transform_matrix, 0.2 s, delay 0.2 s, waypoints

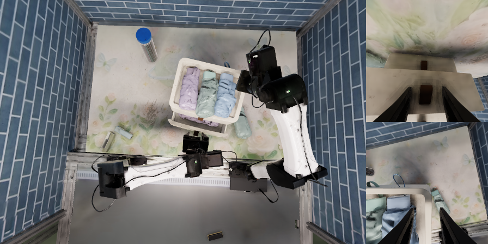R 353 -194 304, 43 -5 -90, -19 -98 -4, 47. L 159 -26 130, 60 -4 -80, 4 100 -2, 56. Camera 124 24 926, 11 1 -99, 5 -100 -1
right matrix: 0.883 -0.191 0.429 0.353 -0.191 -0.981 -0.045 -0.194 0.430 -0.042 -0.902 0.304; gripper: 0.047
left matrix: -0.798 0.039 0.601 0.159 0.018 0.999 -0.041 -0.026 -0.602 -0.022 -0.798 0.130; gripper: 0.056

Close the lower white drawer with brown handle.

right matrix: 0.883 -0.185 0.431 0.353 -0.186 -0.982 -0.039 -0.194 0.430 -0.045 -0.902 0.304; gripper: 0.046
left matrix: -0.790 0.056 0.610 0.194 0.022 0.998 -0.063 -0.039 -0.612 -0.037 -0.790 0.133
